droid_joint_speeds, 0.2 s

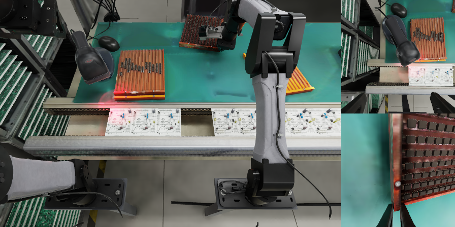R joints 1 149 134 -55 -3 -79, 580 -217 25, 33 6 -94, 93 -19 31, 12. L joints 13 75 99 -84 7 11, 269 276 320, 49 1 -87, 1 -100 0, 92. Camera -81 1 569, 52 0 -85, 0 -100 0

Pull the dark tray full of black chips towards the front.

[-0.01, -0.01, -0.05, 0.03, -0.04, 0.01, 1.00, 0.00, 0.00, 0.00, 0.00, 0.00, 0.00, 0.00]
